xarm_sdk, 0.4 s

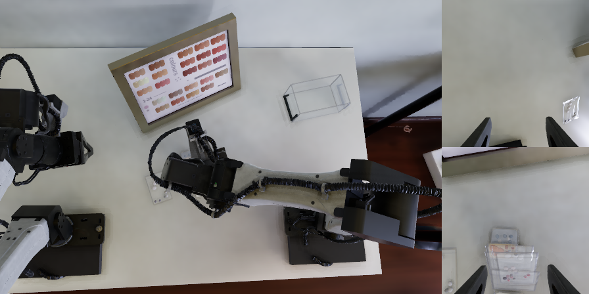R 145 -13 52, 43 13 -89, 29 -96 -1, 63. L 167 261 84, 14 -26 -96, 7 -96 27, 58. Camera 2 1 867, 21 -8 -97, -4 -100 7
right.set_servo_cartesian([145.4, -12.9, 51.9, -179.5, -26.6, 16.4])
right.set_gripper_position(570)
left.set_servo_cartesian([166.8, 261.1, 84.3, 164.1, -6.9, 6.1])
left.set_gripper_position(527)

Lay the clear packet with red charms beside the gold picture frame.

right.set_servo_cartesian([147.9, -14.5, 41.6, -180.5, -27.8, 16.2])
right.set_gripper_position(574)
left.set_servo_cartesian([170.4, 265.3, 84.3, 161.8, -6.8, 1.7])
